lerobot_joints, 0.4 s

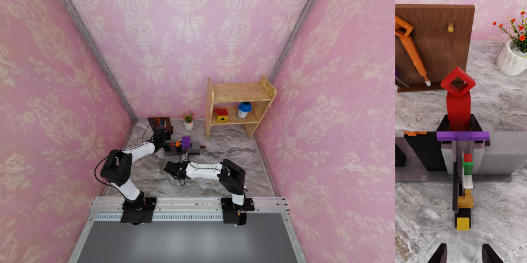R joints 71 106 74 -41 38 64, 226 31 100, 64 1 -77, 1 -100 0, 37. L joints -19 99 59 8 -17 -13, 474 192 144, 85 0 -52, 3 -100 4, 19. Camera -111 -54 898, 62 0 -79, 0 -100 0
{"right_j1.pos": 70.9, "right_j2.pos": 105.8, "right_j3.pos": 73.6, "right_j4.pos": -40.6, "right_j5.pos": 38.0, "right_j6.pos": 64.4, "right_grip.pos": 40, "left_j1.pos": -19.1, "left_j2.pos": 98.9, "left_j3.pos": 58.6, "left_j4.pos": 8.0, "left_j5.pos": -17.0, "left_j6.pos": -12.8, "left_grip.pos": 21}

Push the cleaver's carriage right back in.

{"right_j1.pos": 70.9, "right_j2.pos": 105.8, "right_j3.pos": 73.6, "right_j4.pos": -40.6, "right_j5.pos": 38.0, "right_j6.pos": 64.4, "right_grip.pos": 41, "left_j1.pos": -18.1, "left_j2.pos": 101.9, "left_j3.pos": 62.6, "left_j4.pos": 13.0, "left_j5.pos": -19.7, "left_j6.pos": -9.8, "left_grip.pos": 7}
